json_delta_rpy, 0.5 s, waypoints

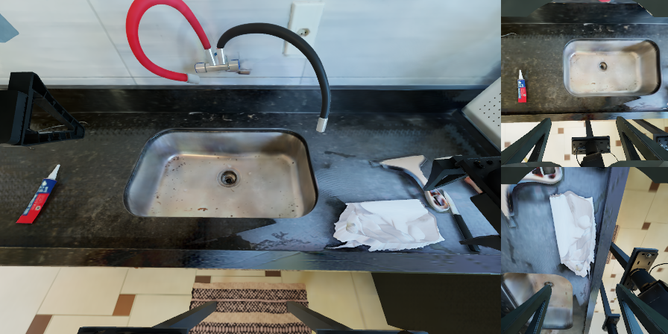R 218 -334 170, -1 0 -100, -100 -8 1, 91. L 270 267 306, 46 -2 -89, -1 -100 2, 92. Camera 116 1 458, 55 1 -83, 1 -100 -1

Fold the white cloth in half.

{"done": true}
